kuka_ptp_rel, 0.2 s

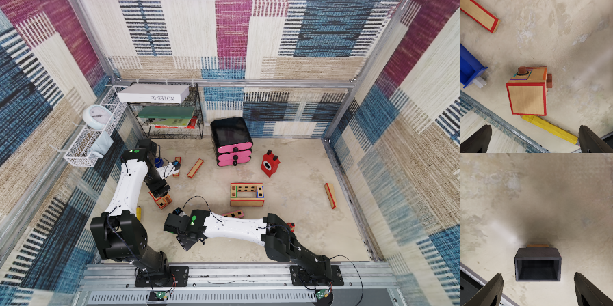R joints 78 135 122 -64 9 34, 138 191 65, 19 18 -97, 68 -73 -1, 73. L joints 6 90 86 -77 -2 57, 307 341 172, 13 4 -99, -77 -63 -12, 85. Camera -105 47 911, 63 -1 -78, -1 -100 1

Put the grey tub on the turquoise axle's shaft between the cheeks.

R: PTP_REL {A1 -0.27, A2 1.19, A3 -0.51, A4 1.60, A5 -0.06, A6 -0.26}
R: GRIP(73.6)
L: GRIP(85.2)
